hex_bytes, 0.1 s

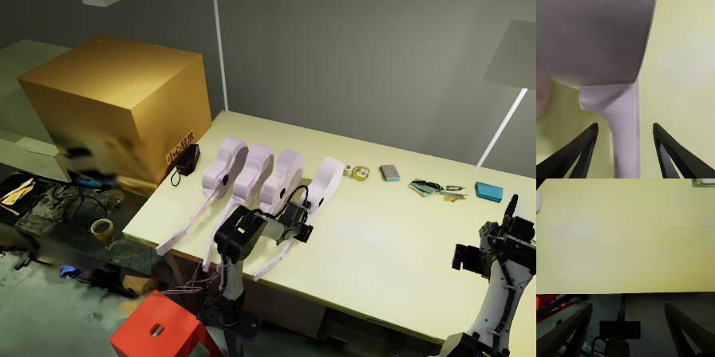R 571 837 487, 14 90 41, 93 2 -37, 94. L 135 1083 806, 43 70 57, 81 -2 -59, 70. Camera 1136, 0 71 71, 100 0 0

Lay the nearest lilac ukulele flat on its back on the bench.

8008008008008008000007BA80D7DC7F77C57F5ABD
